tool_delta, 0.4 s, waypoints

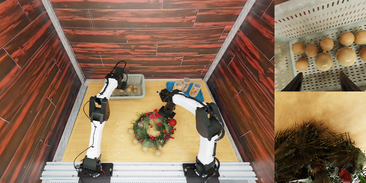R 178 825 422, -17 97 -18, 79 3 -62, 0. L -148 795 714, -1 86 51, 97 12 -20, 65. Camera 892, -1 77 64, 100 1 0

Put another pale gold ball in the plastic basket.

R512506527495503500501 L473520416489498520501
